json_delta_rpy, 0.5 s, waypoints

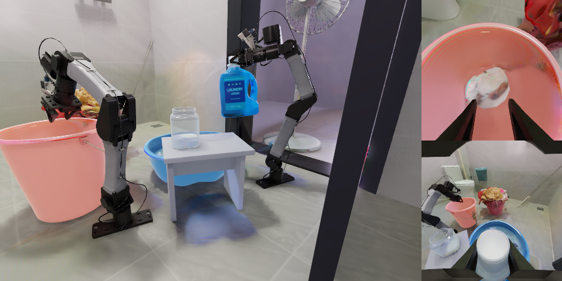R 161 -183 566, 61 76 -20, 77 -63 -4, 44. L 226 514 362, 49 35 -80, 58 -82 0, 52. Camera -700 341 533, 85 -41 -32, -43 -90 0

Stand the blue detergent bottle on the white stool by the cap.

{"right": {"position": {"x": -111.7, "y": 90.0, "z": 14.6}, "rotation": {"roll": 2.2, "pitch": -3.8, "yaw": 41.0}, "grip": 0.00}, "left": {"position": {"x": 0.0, "y": 0.1, "z": 0.0}, "rotation": {"roll": 0.0, "pitch": 0.0, "yaw": 0.1}, "grip": 0.58}}
